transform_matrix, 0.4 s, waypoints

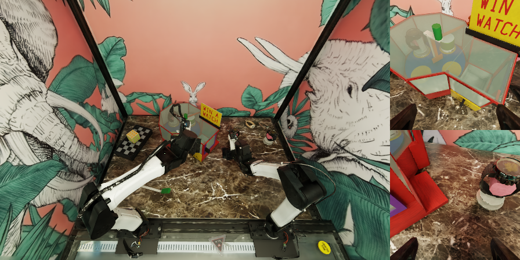R 414 -149 84, 83 21 -52, 25 -97 1, 81. L 342 91 255, 84 -13 -52, -15 -99 1, 91. Camera -122 58 874, 65 0 -76, 1 -100 1
right matrix: 0.504 0.246 0.828 0.414 0.135 -0.969 0.206 -0.149 0.853 0.008 -0.522 0.084; gripper: 0.081
left matrix: 0.518 -0.148 0.842 0.342 -0.069 -0.989 -0.131 0.091 0.852 0.010 -0.523 0.255; gripper: 0.091

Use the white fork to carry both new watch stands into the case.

right matrix: 0.497 0.400 0.770 0.368 0.231 -0.917 0.327 -0.107 0.837 0.015 -0.548 0.085; gripper: 0.073
left matrix: 0.521 -0.156 0.839 0.345 -0.084 -0.988 -0.131 0.090 0.849 -0.002 -0.528 0.256; gripper: 0.092
